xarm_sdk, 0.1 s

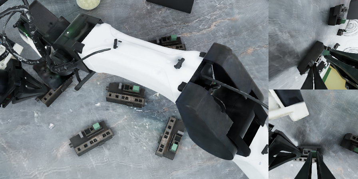R 302 174 50, 19 41 -89, 76 -64 -13, 13. L 264 206 35, 13 -71 -69, 24 -65 72, 0. Camera -5 -1 701, 37 -1 -93, 0 -100 1
right.set_servo_cartesian([302.3, 174.5, 50.1, -171.6, -25.3, 46.1])
right.set_gripper_position(116)
left.set_servo_cartesian([264.2, 206.3, 34.6, 133.8, 5.0, 14.8])
left.set_gripper_position(0)

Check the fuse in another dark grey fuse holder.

right.set_servo_cartesian([310.8, 166.2, 35.0, -180.2, -31.2, 49.1])
right.set_gripper_position(48)
left.set_servo_cartesian([247.6, 217.7, 12.6, 139.6, 7.5, 15.5])
